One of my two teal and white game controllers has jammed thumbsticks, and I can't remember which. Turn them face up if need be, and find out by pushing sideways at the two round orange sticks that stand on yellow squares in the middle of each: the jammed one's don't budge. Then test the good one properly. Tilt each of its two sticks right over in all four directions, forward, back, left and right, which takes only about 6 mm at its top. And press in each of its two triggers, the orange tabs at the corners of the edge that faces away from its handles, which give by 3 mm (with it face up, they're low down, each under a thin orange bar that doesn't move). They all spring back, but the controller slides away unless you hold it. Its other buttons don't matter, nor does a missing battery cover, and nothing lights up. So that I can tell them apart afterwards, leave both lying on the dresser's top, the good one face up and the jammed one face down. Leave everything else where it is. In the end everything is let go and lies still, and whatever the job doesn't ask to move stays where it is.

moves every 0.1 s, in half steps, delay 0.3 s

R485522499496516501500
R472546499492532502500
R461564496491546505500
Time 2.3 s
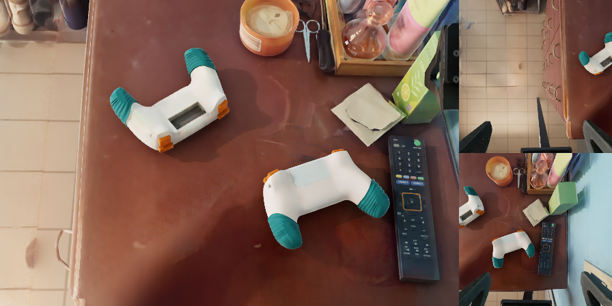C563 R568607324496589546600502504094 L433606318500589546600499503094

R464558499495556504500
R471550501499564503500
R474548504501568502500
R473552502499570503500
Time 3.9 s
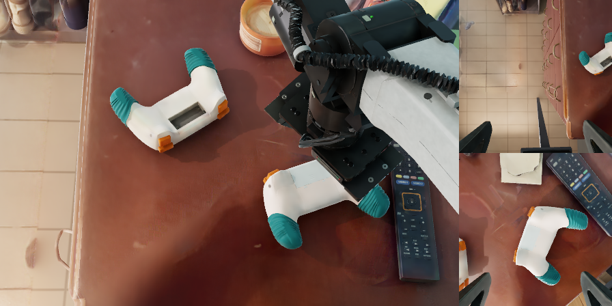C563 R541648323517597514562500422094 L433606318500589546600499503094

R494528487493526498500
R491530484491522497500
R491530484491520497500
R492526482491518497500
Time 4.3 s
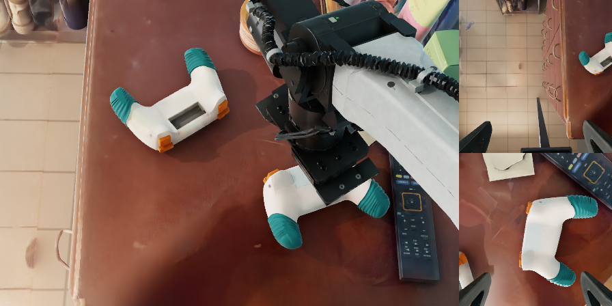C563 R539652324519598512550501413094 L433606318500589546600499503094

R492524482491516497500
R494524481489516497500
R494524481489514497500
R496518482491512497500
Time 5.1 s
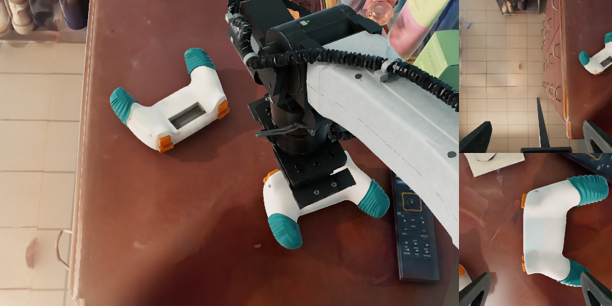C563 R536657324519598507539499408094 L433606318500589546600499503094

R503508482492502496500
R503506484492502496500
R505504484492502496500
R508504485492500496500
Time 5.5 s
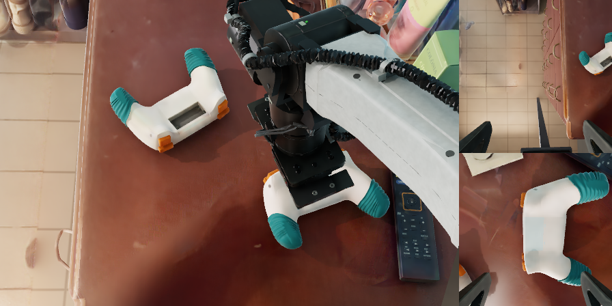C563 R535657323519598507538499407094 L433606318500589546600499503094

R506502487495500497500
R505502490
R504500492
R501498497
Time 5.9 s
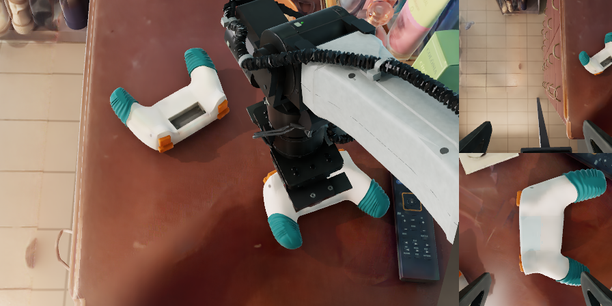C563 R536658322520598504537497407094 L433606318500589546600499503094

hold
hold
hold
hold
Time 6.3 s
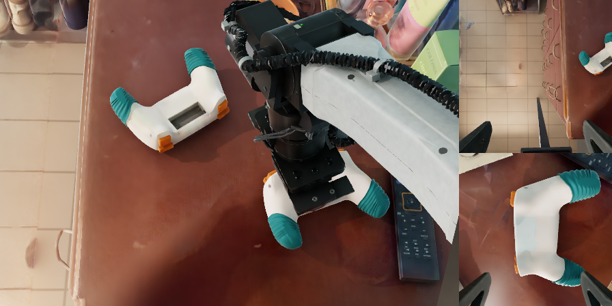C563 R536658321521598503537495407094 L433606318500589546600499503094

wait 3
R506524500
R513546500504502499500
R513552502
R511546515509500501500
R507538527513500502500
R507538527511500503500
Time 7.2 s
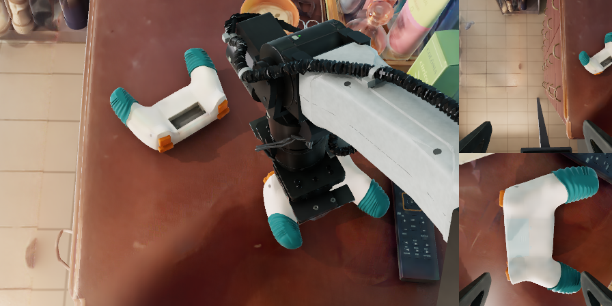C563 R538664318523597499537491407094 L433606318500589546600499503094

R506530525509500501500
R506526523508500499500
R507528521506498500500
R509532516
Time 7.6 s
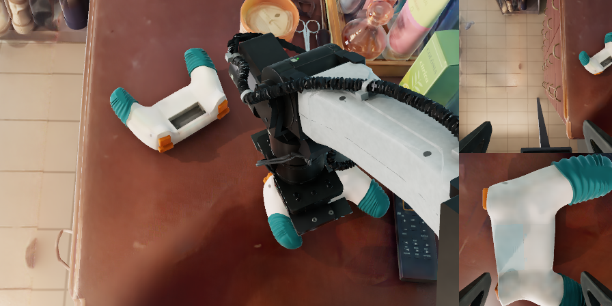C563 R538668319521598503536495407094 L433606318500589546600499503094

R511532515
R510530518
R510530518
R509524516
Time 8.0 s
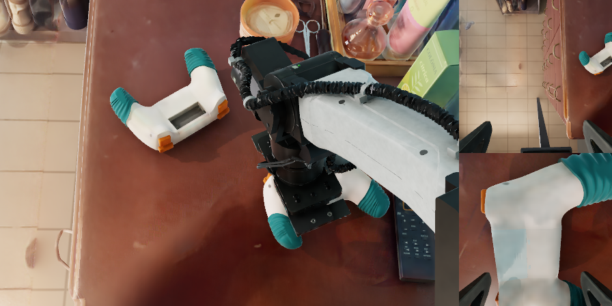C563 R538671319521598503536495407094 L433606318500589546600499503094

R507520515
R507514515
R507512515
R506512513
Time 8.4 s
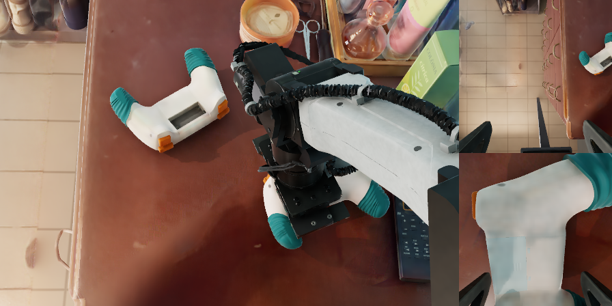C563 R539673320520598504536496407094 L433606318500589546600499503094

R508512512
R508510510
R506506506
R504502505
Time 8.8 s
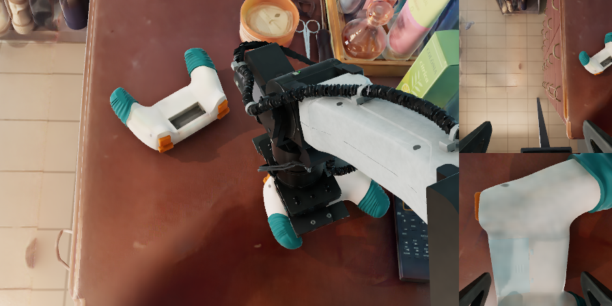C563 R539674321520598504536496407094 L433606318500589546600499503094

R503500503
hold
hold
hold
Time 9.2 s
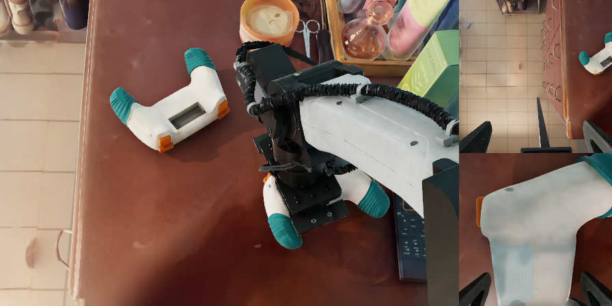C563 R539675321520598505537497407094 L433606318500589546600499503094

hold
hold
R499500498500500500460
R499500498500500500460
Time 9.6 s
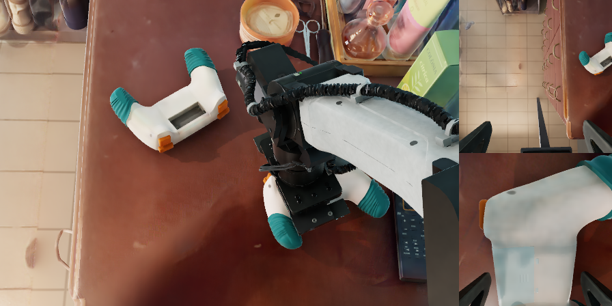C563 R540675322521598505537497407094 L433606318500589546600499503094

R499500498500500500472
R500500500500500500484
R500500500500500500484
R500500500500500500484
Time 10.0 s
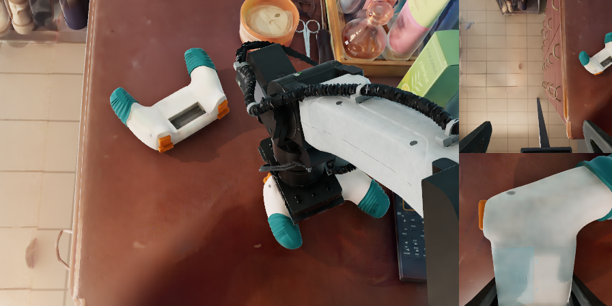C563 R540675321521598505537497407065 L433606318500589546600499503094

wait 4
R493472504507498508490 L520508510506498485500
R486444509512494517490 L540516519509496470500
R479422513519490525490 L559520527514494458500
R471406516524488534490 L571510532521492449500
R464410518528486539490 L579500535526492445500
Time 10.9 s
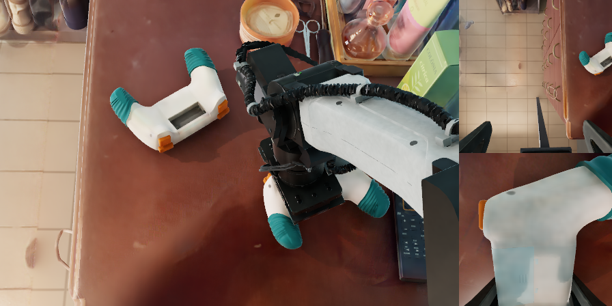C563 R539673322519598507538499408065 L435609319504589545600493505094

R459426517529484543490 L582494539528494445500
R456438519529482545490 L583492542526496443500
R451444524533480548490 L584494544523498442500
R445440532536478551490 L584492544518500439500
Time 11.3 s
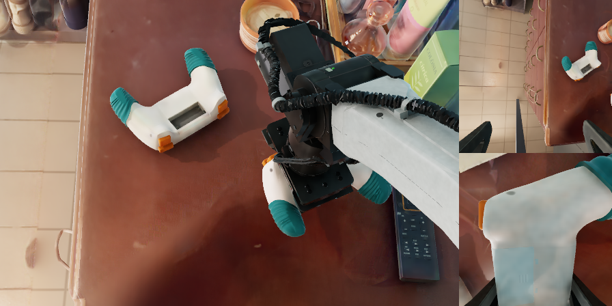C563 R537663324506598518541514410065 L442614322519585550596473510094

R440432543541478554490 L585490542516502438500
R437426546545478555490 L584486540516504438500
R435422546548478556490 L586488539514506439500
R435418546548476558490 L586488537509510438500
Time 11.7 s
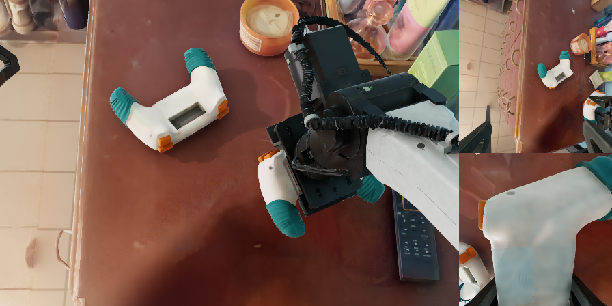C563 R534660324487596525542528414065 L452619327537575554585449512094

R434412549550476557490 L586486537507512439500
R433406551553474559490 L584490540504516440500
R433400551555474558490 L584496538498518442500
R433394551557474559490 L583496536496520442500
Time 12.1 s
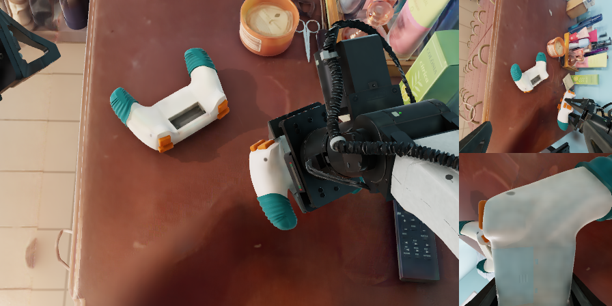C563 R530657326467588535538546420065 L463622331556562555569428511094

R432388549559474559490 L582494532494522443500
R433382547562472560490 L583494530492524444500
R433376547562474560490 L583494528490528444500
R437370546564474561490 L582494526488530449500
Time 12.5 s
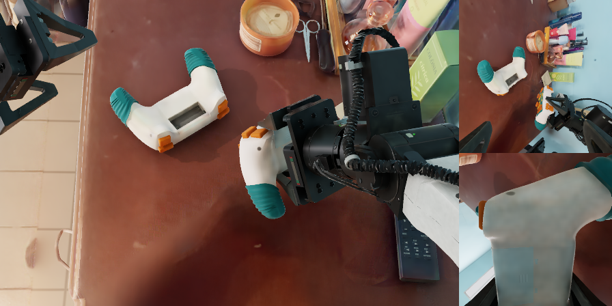C563 R525655329448574542531563429065 L473626337573549548550414512094

R436366544564474561490 L579494523486534452500
R449378536554476550490 L559486512493526465500
R453384530551476547490 L552480511493526466500
R456388525550478543490 L548472512496526470500
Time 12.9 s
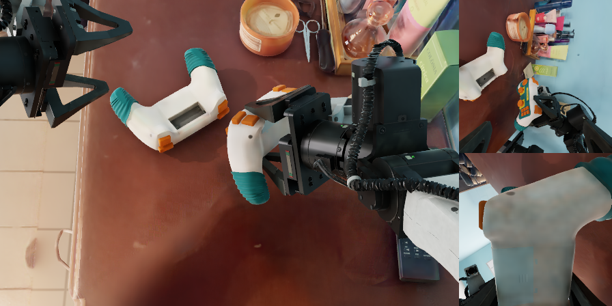C563 R519649333432554549520579441065 L484631342586535536531407518094

R458394520549478541490 L550478513495528470500
R465402516545480534490 L541476510496522476500
R468400512544480532490 L536470507500520479500
R470400510543480528490 L530466507502520480500
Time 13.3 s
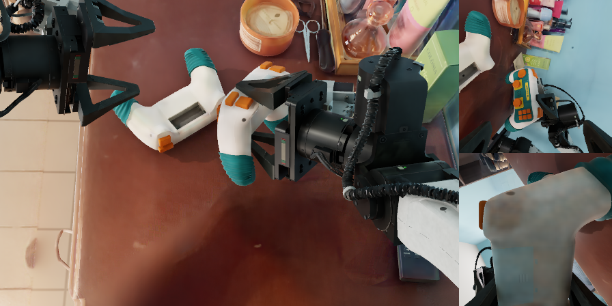C563 R515645337423538552509586450065 L490634344593526526520405524094

R473404507540482527490 L530472507502520480500
R474408504540482525490 L529478505501518483500
R475412500539482523490 L528480503501518483500
R475414500539482523490 L528480503501518483500
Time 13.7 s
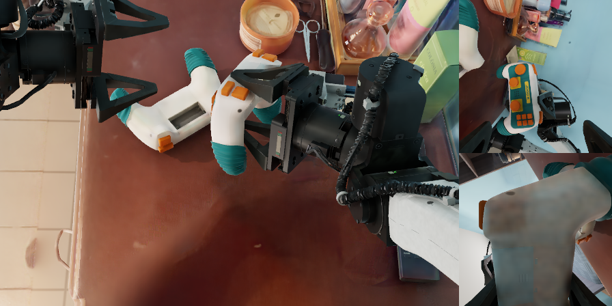C563 R513642339419528552502590456065 L493634346596521520515405526094

R476414497539482523490 L529482505499518485500
R480418496536482520490 L522478503502516487500
R481420494535484516490 L517474501505514490500
R482422491533484512490 L512474498506512492500
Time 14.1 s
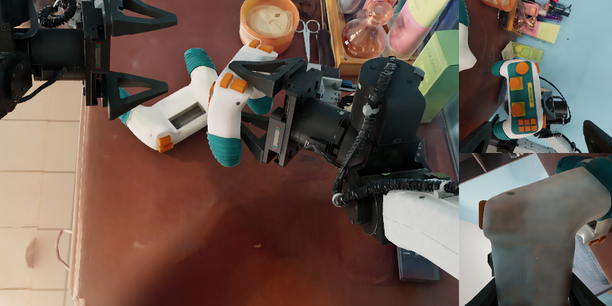C563 R512640341417520552497591459065 L496635347597516516511405529094

R484428490531486511490 L511476496506510494500
R486432490530486509490 L510478499506510494500
R486434490528486510490 L510480499506510494500
R487438492528488508490 L510484499505508496500
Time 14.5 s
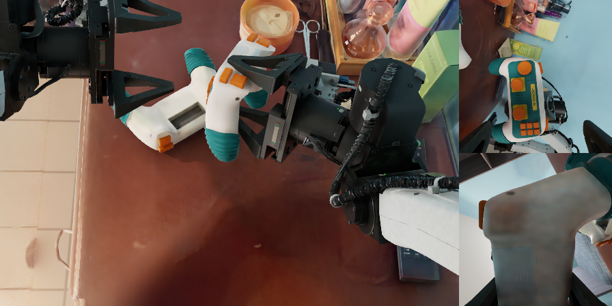C563 R512639341416517552494592461065 L497634347598514514509405530094

R490444495525492507490 L505492496503506497500
R496452499522496503490 L503498497
R499460503518498503490
R499468503513500502490
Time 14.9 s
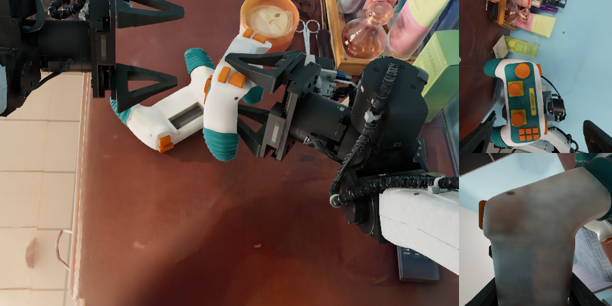C563 R510635340414512549494594465065 L498631347599512511508404527094

R499474504511500501490
R500482506506502500490
R502490506
R502496506
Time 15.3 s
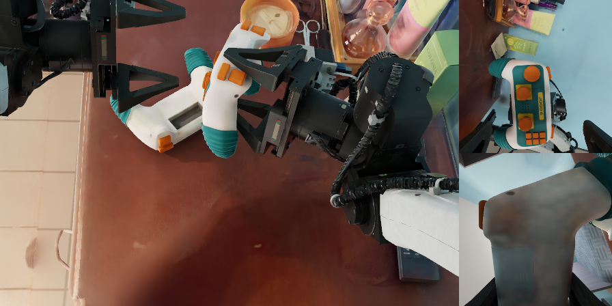C563 R510632339413508548493595471065 L499631347599511510508404527094

R501500504
R501502504
R501504504
R501504504
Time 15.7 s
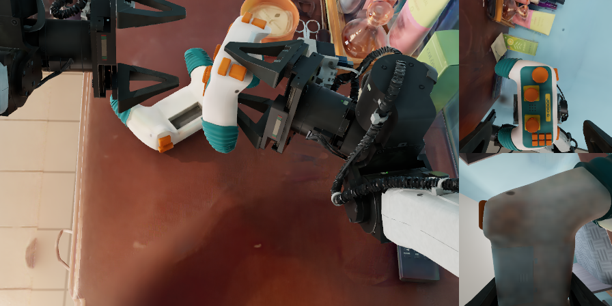C563 R510630340413507548492596473065 L499631347599511510508404527094

R501506502
R501506502
R501506502
R501506502
R500506500
R500504500
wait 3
